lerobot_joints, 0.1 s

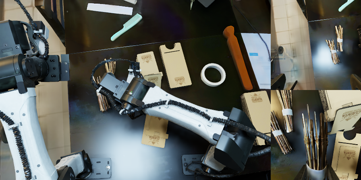R joints 59 98 81 -62 18 63, 229 43 144, 36 -1 -93, -10 -99 -2, 31. L joints 13 76 98 -84 7 12, 271 272 318, 47 -1 -88, -2 -100 0, 94. Camera -17 43 918, 33 -1 -94, -4 -100 0
{"right_j1.pos": 58.5, "right_j2.pos": 98.0, "right_j3.pos": 80.5, "right_j4.pos": -61.7, "right_j5.pos": 18.1, "right_j6.pos": 62.6, "right_grip.pos": 33, "left_j1.pos": 13.1, "left_j2.pos": 76.3, "left_j3.pos": 97.7, "left_j4.pos": -84.1, "left_j5.pos": 6.9, "left_j6.pos": 12.4, "left_grip.pos": 100}

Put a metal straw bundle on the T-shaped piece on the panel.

{"right_j1.pos": 60.6, "right_j2.pos": 81.0, "right_j3.pos": 61.7, "right_j4.pos": -63.5, "right_j5.pos": 18.7, "right_j6.pos": 71.1, "right_grip.pos": 17, "left_j1.pos": 13.1, "left_j2.pos": 76.3, "left_j3.pos": 97.7, "left_j4.pos": -84.1, "left_j5.pos": 6.9, "left_j6.pos": 12.4, "left_grip.pos": 100}
